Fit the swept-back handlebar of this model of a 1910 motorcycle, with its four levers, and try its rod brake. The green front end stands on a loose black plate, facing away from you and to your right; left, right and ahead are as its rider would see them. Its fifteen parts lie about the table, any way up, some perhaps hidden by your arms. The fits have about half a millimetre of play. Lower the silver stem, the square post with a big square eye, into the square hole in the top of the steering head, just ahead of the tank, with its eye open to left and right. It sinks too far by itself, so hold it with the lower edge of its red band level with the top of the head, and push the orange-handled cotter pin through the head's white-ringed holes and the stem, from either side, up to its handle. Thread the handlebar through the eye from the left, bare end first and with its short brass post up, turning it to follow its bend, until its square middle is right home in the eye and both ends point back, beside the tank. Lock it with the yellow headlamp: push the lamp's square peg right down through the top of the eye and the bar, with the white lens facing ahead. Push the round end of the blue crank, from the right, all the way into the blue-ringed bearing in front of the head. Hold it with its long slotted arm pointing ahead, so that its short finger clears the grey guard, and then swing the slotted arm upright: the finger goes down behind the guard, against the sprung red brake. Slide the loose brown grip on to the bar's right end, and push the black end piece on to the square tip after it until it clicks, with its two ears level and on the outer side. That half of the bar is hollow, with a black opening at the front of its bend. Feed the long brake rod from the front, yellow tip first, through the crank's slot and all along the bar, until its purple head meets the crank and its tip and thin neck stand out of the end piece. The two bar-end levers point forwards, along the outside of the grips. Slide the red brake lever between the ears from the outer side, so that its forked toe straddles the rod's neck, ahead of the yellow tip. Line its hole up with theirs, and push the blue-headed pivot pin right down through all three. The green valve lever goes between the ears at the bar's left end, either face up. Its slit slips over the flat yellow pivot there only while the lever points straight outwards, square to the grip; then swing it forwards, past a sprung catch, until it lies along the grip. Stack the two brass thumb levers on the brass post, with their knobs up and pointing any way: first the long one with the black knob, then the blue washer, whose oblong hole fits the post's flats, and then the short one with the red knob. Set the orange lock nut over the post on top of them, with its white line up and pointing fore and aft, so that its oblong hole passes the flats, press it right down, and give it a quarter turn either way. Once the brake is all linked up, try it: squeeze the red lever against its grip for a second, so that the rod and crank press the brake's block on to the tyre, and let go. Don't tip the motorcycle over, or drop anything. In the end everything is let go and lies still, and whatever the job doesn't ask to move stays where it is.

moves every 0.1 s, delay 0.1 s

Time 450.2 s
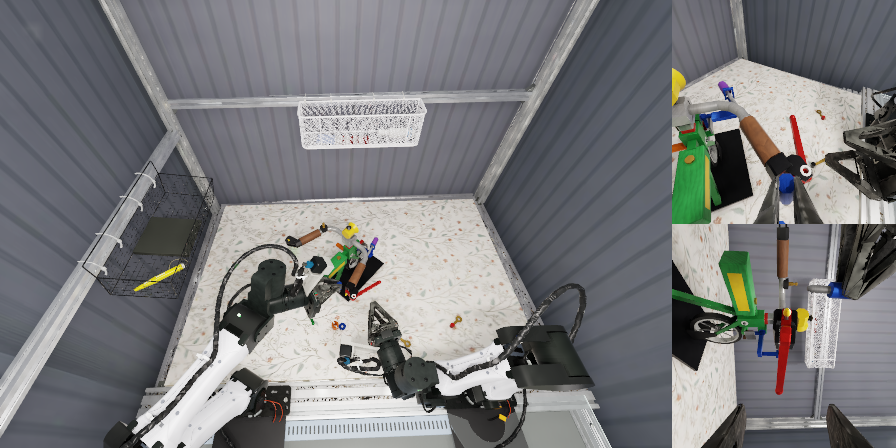C551 R520675322471495596498400494056 L502664329588529537541493409011

L521462489520512493490
L518466491519511492490
L513469494517509492490
L512471495517508492490
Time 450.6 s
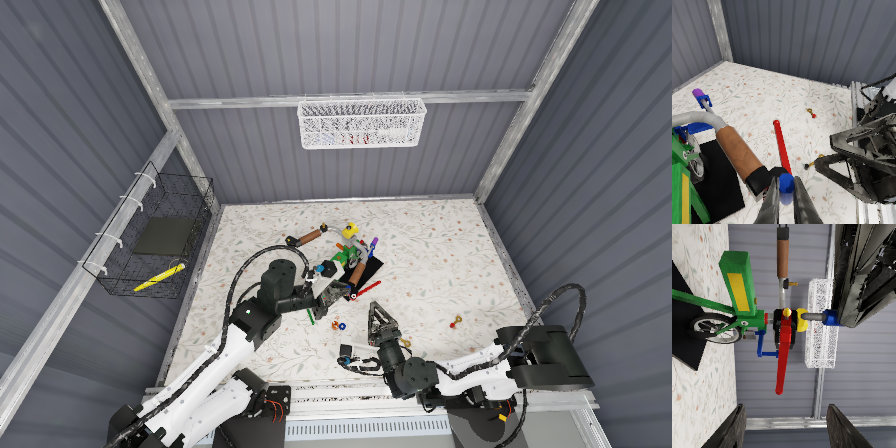C551 R520675322471495596498400494056 L507664327591528531533497406011

L510473494516507492490
L508475495515506492490
L506475497514505492490
L505477498513505493490
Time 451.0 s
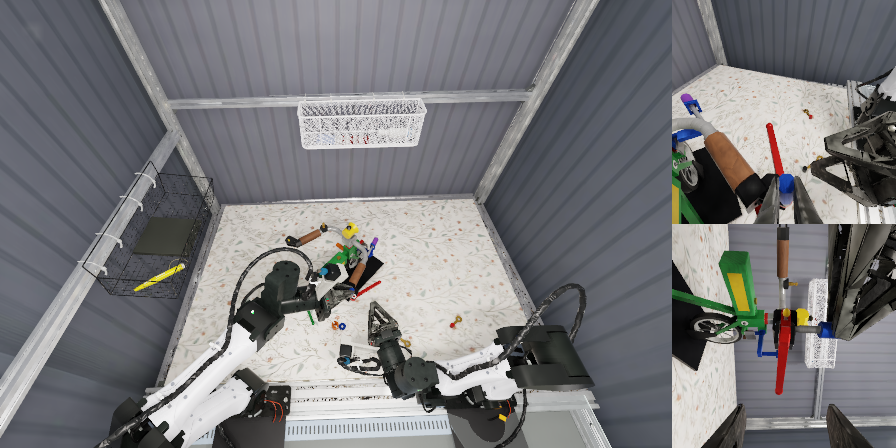C551 R520675322471495596498400494056 L509665326592527529530498405011

L504480498512505494490
L504481497512504494490
L503480497511504494490
L502480498510503495490
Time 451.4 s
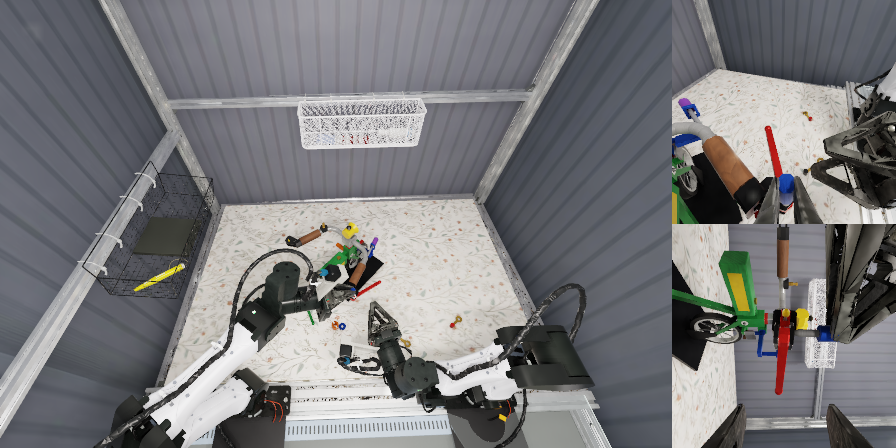C551 R520675322471495596498400494056 L509665326593525528529500404011

L502480498510503495490
L502480498510503495490
L502480498510503495490
L502481498509503495490
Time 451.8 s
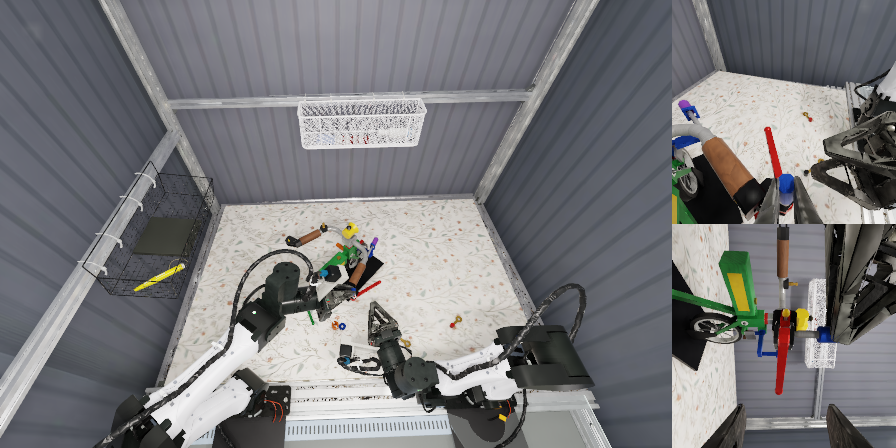C551 R520675322471495596498400494056 L510665326593524527528501404011

L501482498508502496490
L501484499506501496490
L500487499505501497490
L500492500503500498490
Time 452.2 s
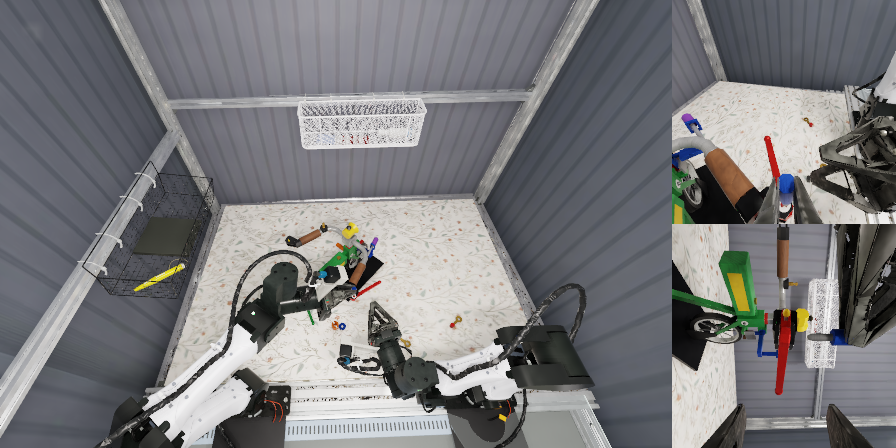C551 R520675322471495596498400494056 L510662325594520527526506404011

L500496500
L500498501
hold
hold
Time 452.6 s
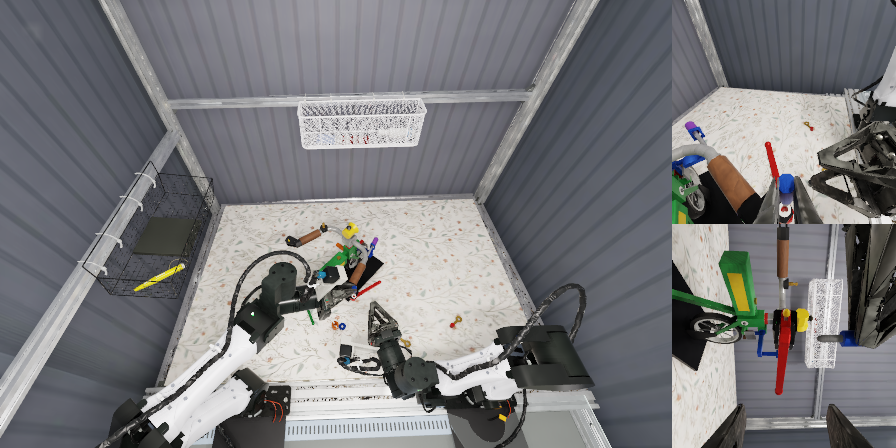C551 R520675322471495596498400494056 L510661325594519527526507404011

hold
L500502501499499502490
L500505502499499504490
L501506502499499505490
L502506503499499505490
L502507503498499505490
L501508503498499504490
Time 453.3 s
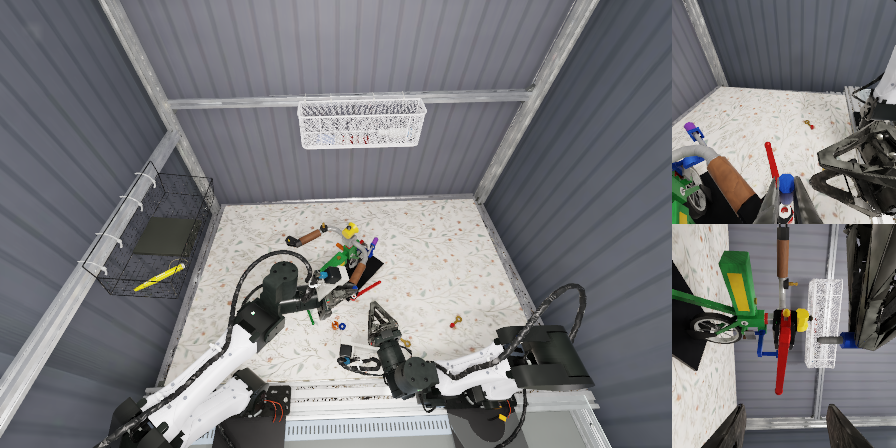C551 R520675322471495596498400494056 L511661325594520527525509404011

L500509503498499504490
L499509503498499503490
L499510503498498503490
L499511503498498502490
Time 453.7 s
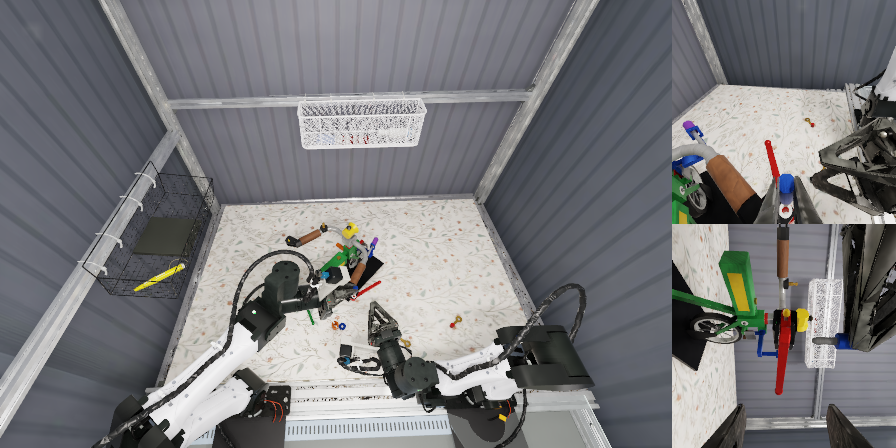C551 R520675322471495596498400494056 L511662326594521527525509404011

L499512503498498502490
L499514503498499502490
L499515503498499502490
L499515503498499502490
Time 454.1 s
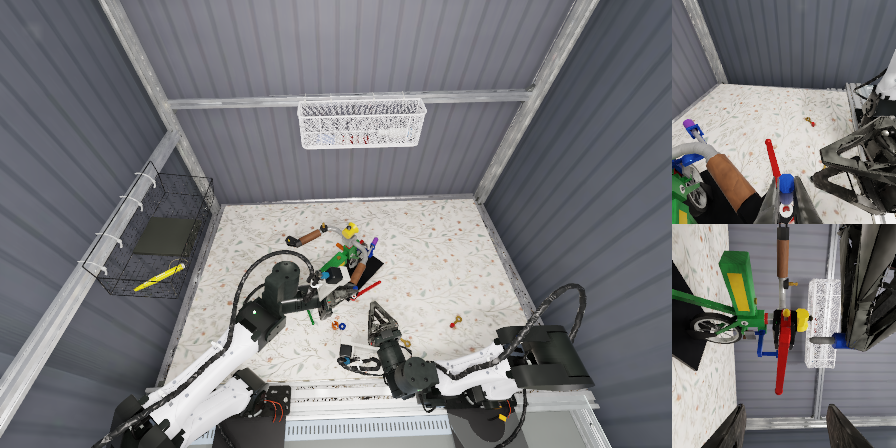C551 R520675322471495596498400494056 L511663326594522527526509404011

L499516502498499502490
L499516502498499502490
L499514502498499502490
L499511502
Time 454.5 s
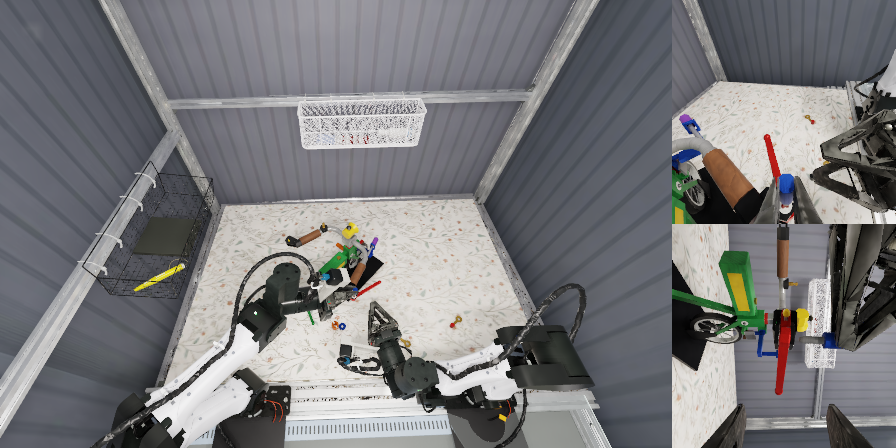C551 R520675322471495596498400494056 L510665326594522527525508404011

L500510502
L500510502
L499510502
L499509502
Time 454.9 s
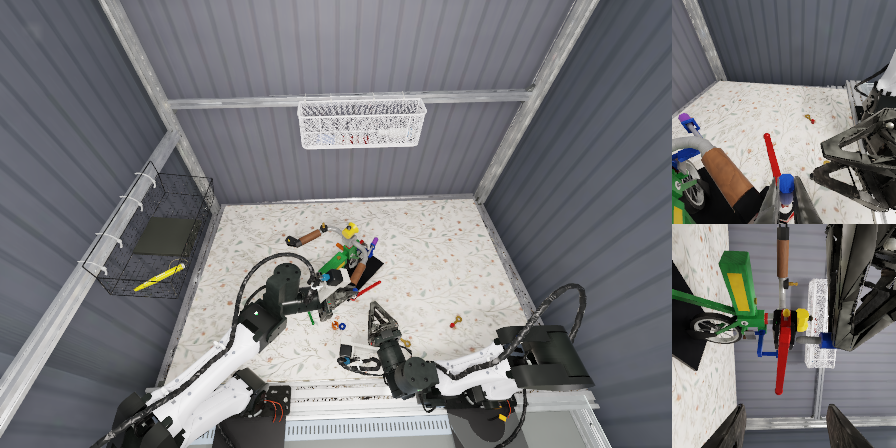C551 R520675322471495596498400494056 L511666326594523527526508404011

L499505502
L500504501
L500503501
L500503500
L499503500
L499503500
L500503500
L500503500
L499502500
L499503500
L499502500
L500502500
L499502500
L498502499
L498503499
L498504499
